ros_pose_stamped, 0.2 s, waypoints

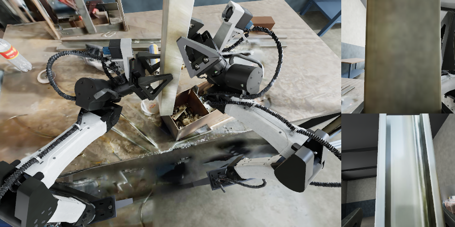R 278 -86 549, 18 69 70, 98 -12 -14, 94. L 279 -61 448, -5 -91 40, -98 11 14, 73. Camera 4 7 751, 43 -14 -89, -23 -97 4
right_pose: {position: {x: 0.2784, y: -0.0856, z: 0.5494}, orientation: {x: -0.331, y: -0.206, z: -0.670, w: 0.631}}
right_gripper: {position: 0.0940}
left_pose: {position: {x: 0.2791, y: -0.0605, z: 0.4475}, orientation: {x: 0.405, y: -0.367, z: 0.530, w: 0.648}}
left_gripper: {position: 0.0726}

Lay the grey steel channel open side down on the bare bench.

right_pose: {position: {x: 0.2897, y: -0.0984, z: 0.5068}, orientation: {x: -0.382, y: -0.224, z: -0.657, w: 0.610}}
left_pose: {position: {x: 0.2652, y: -0.0444, z: 0.4802}, orientation: {x: 0.363, y: -0.365, z: 0.563, w: 0.647}}
left_gripper: {position: 0.0322}
